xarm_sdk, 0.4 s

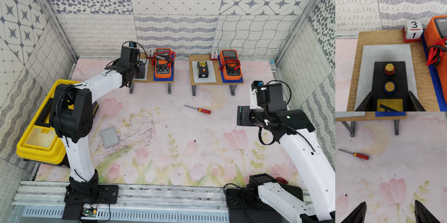R 257 -274 212, 58 0 -81, 0 -100 0, 66. L 534 176 152, 76 -2 -65, -3 -100 -1, 44. Camera -143 -3 863, 53 3 -85, 3 -100 -2
right.set_servo_cartesian([257.1, -274.3, 212.4, 179.9, -35.5, 0.2])
right.set_gripper_position(604)
left.set_servo_cartesian([534.0, 175.8, 151.6, -178.8, -49.8, -2.8])
left.set_gripper_position(404)

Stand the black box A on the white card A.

right.set_servo_cartesian([257.1, -274.3, 212.5, 179.9, -35.5, 0.2])
right.set_gripper_position(607)
left.set_servo_cartesian([550.9, 183.0, 141.5, -180.8, -55.4, 1.1])
left.set_gripper_position(0)
